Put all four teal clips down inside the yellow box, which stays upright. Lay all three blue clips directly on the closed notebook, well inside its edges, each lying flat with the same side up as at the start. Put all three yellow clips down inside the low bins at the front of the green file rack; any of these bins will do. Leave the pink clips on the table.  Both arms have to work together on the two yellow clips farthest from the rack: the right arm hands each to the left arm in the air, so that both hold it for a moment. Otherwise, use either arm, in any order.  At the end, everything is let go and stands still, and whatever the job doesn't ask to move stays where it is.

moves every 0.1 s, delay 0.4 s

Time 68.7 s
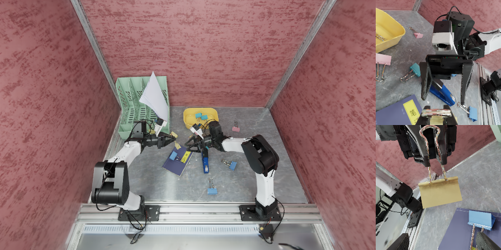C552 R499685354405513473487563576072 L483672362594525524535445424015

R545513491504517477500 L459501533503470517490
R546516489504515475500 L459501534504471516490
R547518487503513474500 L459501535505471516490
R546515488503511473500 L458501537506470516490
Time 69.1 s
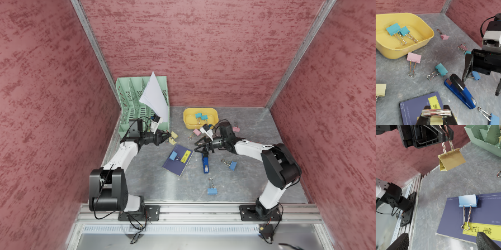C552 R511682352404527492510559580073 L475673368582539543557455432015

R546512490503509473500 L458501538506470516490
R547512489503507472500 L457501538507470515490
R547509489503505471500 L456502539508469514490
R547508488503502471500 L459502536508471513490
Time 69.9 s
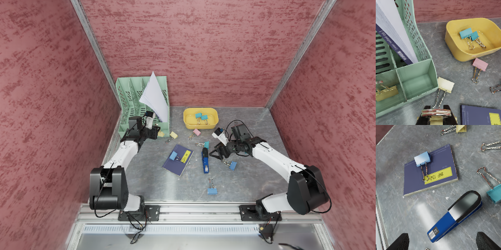C552 R535687348429569516554538576073 L457679385539555573592480466015

R546517483495493470500 L474495519508482505490
R546517484494491471500 L478496516507484504490
R545517484493490471500 L480497514507485504490
R543515485493489473500 L483497513507486503490
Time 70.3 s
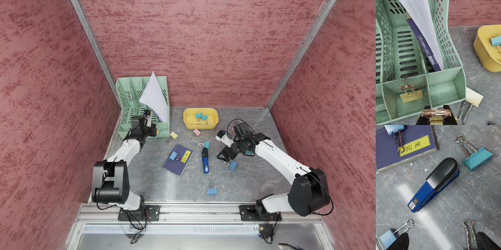C552 R547690346451586515562522575073 L449682392520555581598491482015

R540514486493489475500 L483496512507487502490
R535516484492490479500 L484495511507488502490
R529517483492491483500 L484494509506488502490
R522514484493493488500 L487493508506490501490
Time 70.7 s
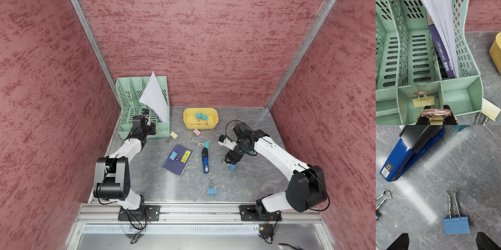C552 R559695343476597508561509579073 L445683395510553584600496491015

R516515488495495492500 L487493507506490501490
R511517490496496495500 L486492508507489501490
R508515491496497497500 L488493507506490501490
R506515492496497498500 L490494506505492500490
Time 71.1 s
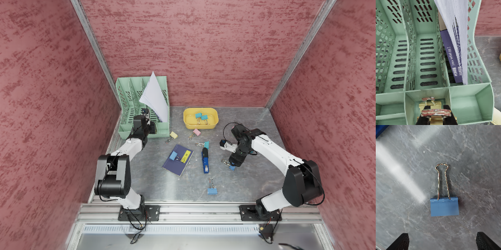C552 R567699341495600502556502583073 L442684397503551586600498497015

R506514492497498498500 L491494504505493500490
R506512491497498498500 L492494504504493499490
R506512492497498499500 L492494504504493499490
R504511494497498499500 L492495503504494499490
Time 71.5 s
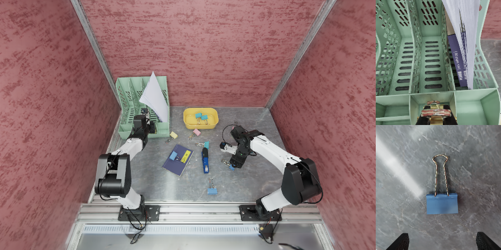C552 R569702341499600500553500585073 L441683399499549587600500501015

R504512494497498499500 L493495503504495500490
R504512494497498499500 L496497502503496500490
R504511494 L498500500
R504511494498499500500 L499503499
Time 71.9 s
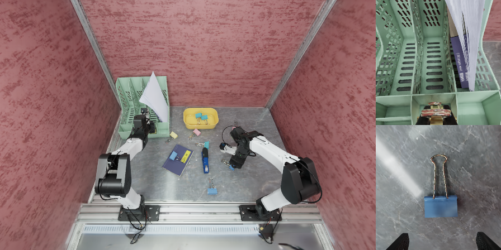C552 R569704341500600501553500585073 L440683399498548587600500503015

R504510493 L500504498
R504508492 L500505498
R504506491497499499500 L501505498
R504506491497499499500 L501504498
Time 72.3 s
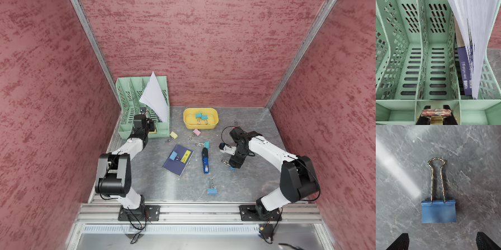C552 R569705342500600501552499585073 L439681400494545589600499507015

R505506491497499499500 L501502499
R505506490496499499500 L501501499
R504504491497499499500
R503502494
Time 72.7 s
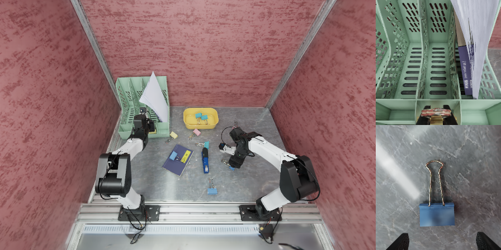C552 R569706342499600502552498585073 L439681400494545589600499507015

R502501496
R501500497
R500499498
R500499498
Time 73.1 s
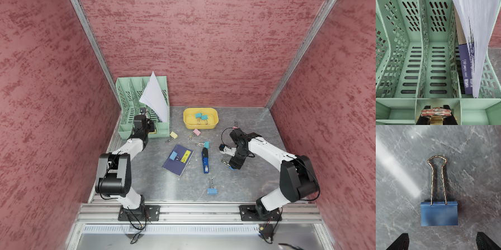C552 R569708341500600500552500585073 L439682400494545589600499507015

hold
hold
hold
hold
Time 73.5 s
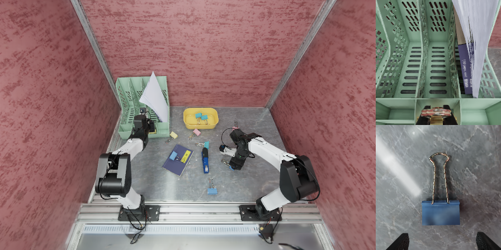C552 R570708340500600500552500586073 L439682400494545589600499507015

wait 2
R499505500 L500510498499501500490
R499510500 L500522495497501500490
R499518501 L500532495
R498524505 L499535499
R497524507 L499534502
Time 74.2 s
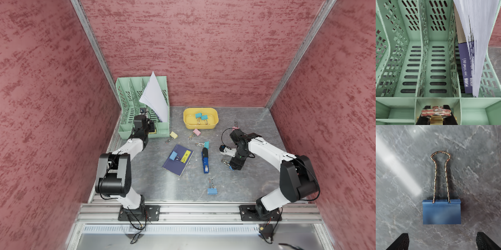C552 R570708340501600499552501586073 L439682399494546589600499507015

R496522508 L499529504504501500490
R496517508 L500524505506501500490
R496514508 L500531500
R497510506 L500527500
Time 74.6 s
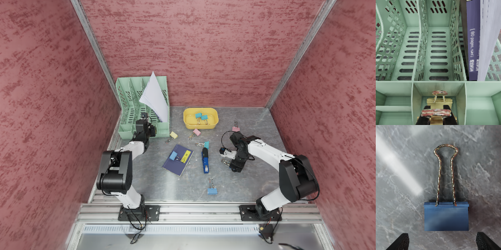C552 R571714338501600498552501586073 L439695396494552585600500507015

R497508505 L500519500
R497506504 L500513500
R497505503 L500511500
R498505503 L500509499500501500518
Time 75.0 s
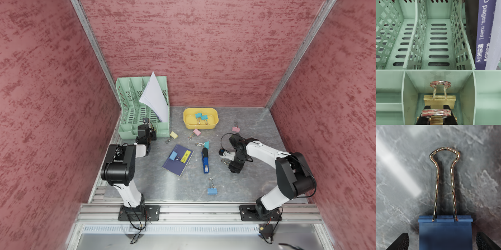C552 R570717339501600499552501586073 L439703397494549587600500507015

R498505502 L500508498499501500518
R498504502 L500508498498501500515
R498502502 L500506499
R499501501500500501462 L501495497
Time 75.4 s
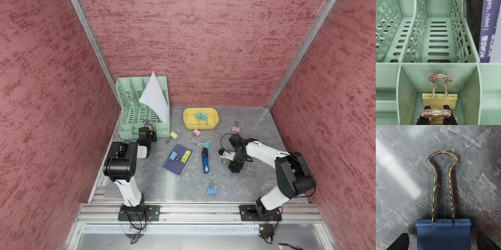C552 R570718339500600500552500586073 L439705398494547588600500507016

R499501501500500501462 L501486496501500500500
R499500500500500501480 L501477487
R499500500500500500488 L502466481
R500500499500500500488 L502463484503500500500
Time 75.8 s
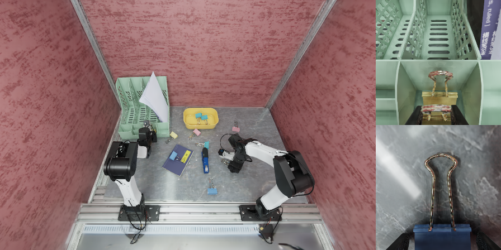C552 R570719340500600499551500586055 L439706397494547588600500507032

R500500500500500500488 L501467490
R500490501 L500482494
R499482502501500501490 L500492496
R498477503 L499494498
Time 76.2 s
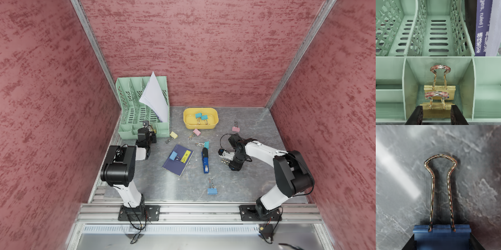C552 R570719340500600500551500586048 L439700393494546588600499507032

R498472504 L500491500
R499471504 L500489501
R500473501 L500488502
R500477500501499500490 L500488502503500500500
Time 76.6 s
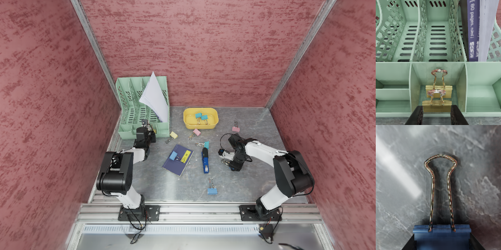C552 R570718339500600498552502586048 L439698391494548587600500507032

R501479500 L500490502503500500500
R500481501 L500493502
R500481501 L500496502
R500480502 L500497502
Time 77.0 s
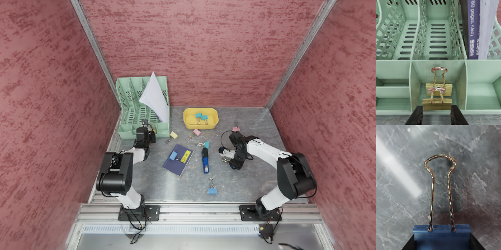C552 R570713340500600499552501586048 L439697391494548587600500507032

R500480503 L500497502
R499482504 L500497502
R500485503 L500498502
R500487503 L500498502
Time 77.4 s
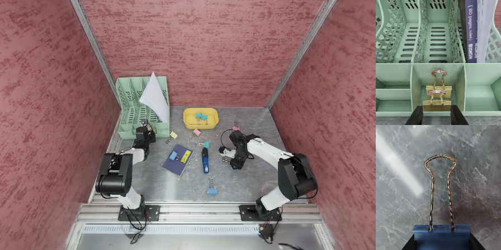C552 R570711339500600497552502586048 L439696391494547588600500507032

R500487504
R499487504
R499489504
R500493503
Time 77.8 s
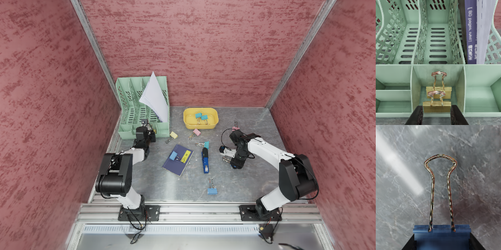C552 R570709339500600497552503586048 L439696391494547588600500507032

hold
hold
hold
hold
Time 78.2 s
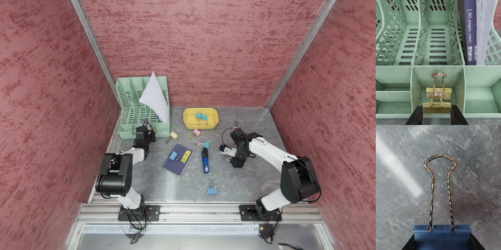C552 R570706340499600500551501586048 L439695391494547588600499507032

hold
R486497503499499499490
R472493505498497499490
R462491506498496498490
R459494503497497498490
R462495501496499498490
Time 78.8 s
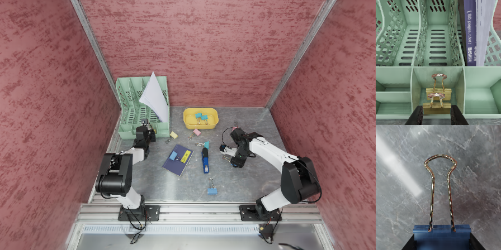C552 R569706340499600500551501586048 L439695391494546589600499507032

R466495502496501498490
R465497503497501498490
R462500503497501498490
R463503502497501497490
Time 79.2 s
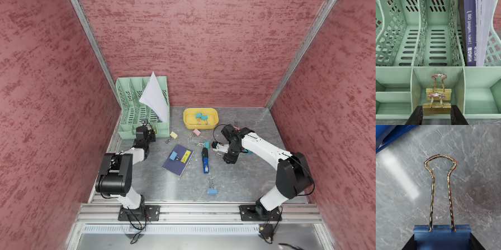C552 R556700344499600501543500590048 L439695391494546589600499507032

R462505503497502497490
R462506504497503498490
R463507504497503498490
R462508504498503498490
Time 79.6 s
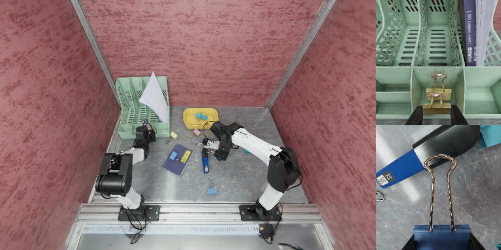C552 R544697347498600501541499591048 L439695391494546589600499507032

R461509503497504497490
R462509503497504497490
R462514503497504497490
R463518503497505497490
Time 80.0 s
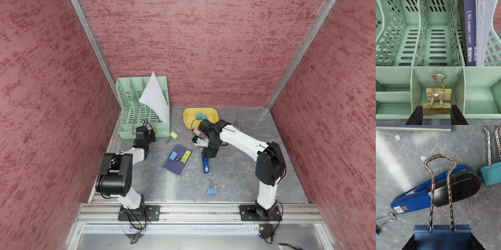C552 R531696350498600502540500592048 L439695391494546589600499507032

R465521502497505497490
R466526503497505497490
R467530504497505496490
R470531504497505496490
